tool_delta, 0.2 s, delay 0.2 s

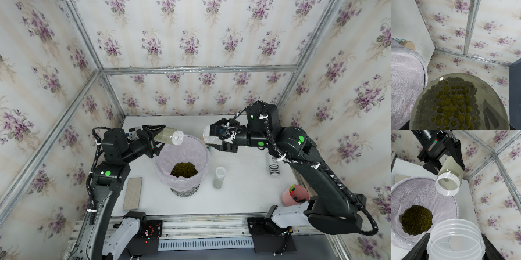R 55 432 341, -80 44 40, 11 -55 83, 57. L -126 488 391, 67 19 72, -1 -96 26, 63. Camera 878, 0 77 64, 100 0 0

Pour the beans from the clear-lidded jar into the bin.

R430472501511479513482 L509497494505501524480
